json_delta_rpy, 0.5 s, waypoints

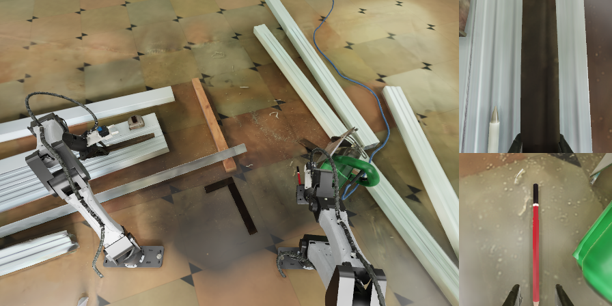R 235 -315 56, 58 -2 -81, -1 -100 2, 31. L 385 475 89, 28 -46 -84, -91 -42 -7, 27. Camera -156 -33 932, 53 1 -85, 1 -100 0

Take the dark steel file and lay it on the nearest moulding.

{"right": {"position": {"x": 0.7, "y": 0.9, "z": -4.0}, "rotation": {"roll": 0.7, "pitch": -0.2, "yaw": 0.2}, "grip": 0.32}, "left": {"position": {"x": -8.4, "y": -18.4, "z": -0.4}, "rotation": {"roll": -5.0, "pitch": 2.1, "yaw": -0.2}, "grip": 0.00}}
